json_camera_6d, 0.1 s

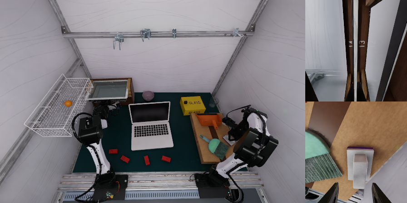R 534 244 821, -1 70 72, 86 -36 36, 47. L -361 -19 1002, -4 -75 66, 0 66 75, 5. Camera 890, 0 -66 -75
{"right": {"position": [0.534, 0.244, 0.821], "rotation": [-0.505, -0.621, 0.599, 0.863, -0.355, 0.360], "gripper": 0.047}, "left": {"position": [-0.361, -0.019, 1.002], "rotation": [0.999, -0.033, 0.030, 0.000, 0.664, 0.748], "gripper": 0.005}}

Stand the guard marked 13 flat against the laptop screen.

{"right": {"position": [0.536, 0.231, 0.810], "rotation": [-0.499, -0.629, 0.596, 0.867, -0.366, 0.339], "gripper": 0.048}, "left": {"position": [-0.361, -0.018, 1.002], "rotation": [0.999, -0.033, 0.030, 0.000, 0.664, 0.748], "gripper": 0.000}}
